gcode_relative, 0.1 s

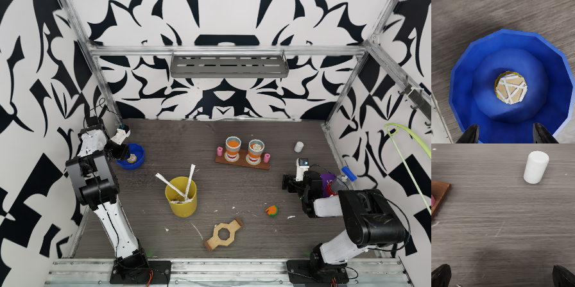R 364 -303 42, 85 -5 -52, -3 -100 5, 91. L 449 458 80, 35 -11 -93, -33 -94 -2, 47. Camera -151 59 883, 64 -1 -77, -1 -100 1

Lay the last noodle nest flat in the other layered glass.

T2 G91 G1 X0.4 Y-0.2 Z0.0 A-0.1 B0.1 C0.0 S48.4
